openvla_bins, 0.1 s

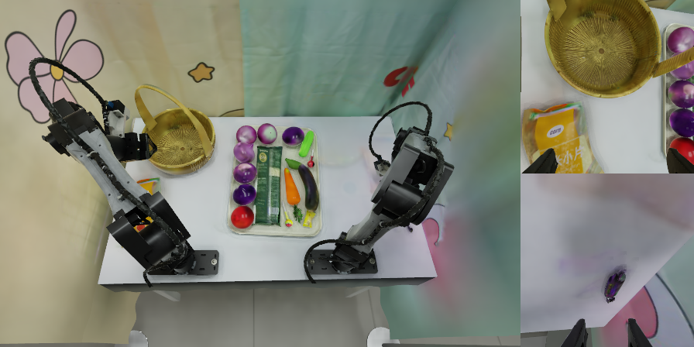R 431 81 917, 27 69 67, 91 -41 6, 33. L -318 -60 780, 20 -2 98, 97 -11 -20, 85. Camera 902, 2 -49 -87

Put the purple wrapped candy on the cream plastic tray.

128 129 129 128 127 128 93 128 128 128 128 128 128 230
